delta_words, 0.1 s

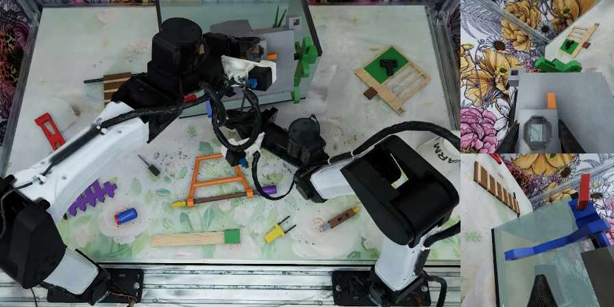R -7 727 358, -82 7 57, 18 -91 38, 0. L 35 572 410, 77 32 55, 8 82 -57, 38. Camera 844, -1 94 34, 100 2 0

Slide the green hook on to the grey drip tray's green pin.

R right 0 open 1 L up 6 away 5 tipaway 2 cw 1 tipright 1 close 38
